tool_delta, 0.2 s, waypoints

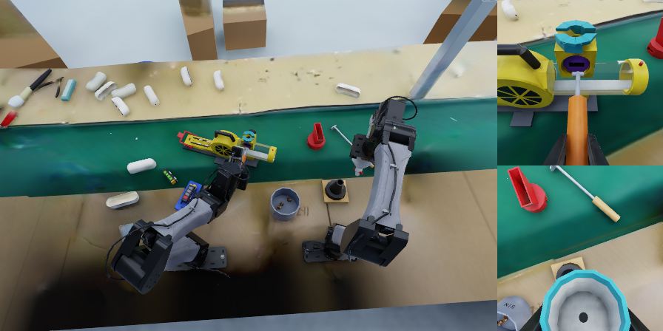R 344 750 450, 12 93 36, 96 -1 -29, 56. L -46 872 478, 26 50 83, 95 0 -30, 18. Camera 982, -2 88 48, 100 2 0

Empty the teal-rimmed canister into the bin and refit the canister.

R500500500500500500459 L503500502500502500482
